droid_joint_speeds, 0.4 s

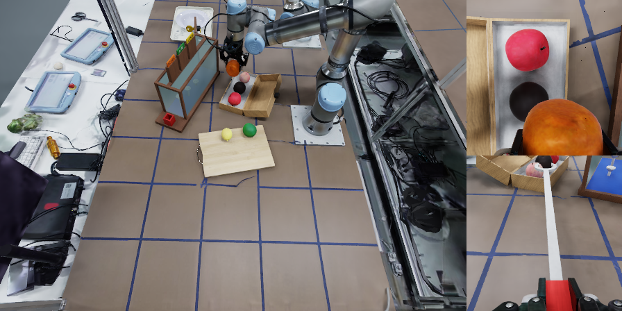R joints 47 -73 116 -86 -53 -153, 432 -372 96, -3 84 -55, 100 4 2, 25. L joints -101 -92 -113 -65 90 -82, 441 156 172, 1 0 -100, 96 -29 1, 66. Camera 457 1128 1017, -2 -49 -87, -100 -2 4

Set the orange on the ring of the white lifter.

[0.00, 0.00, 0.00, 0.00, 0.00, 0.00, 0.99, -0.46, -0.28, 0.35, -0.10, 0.00, -0.36, 0.69]
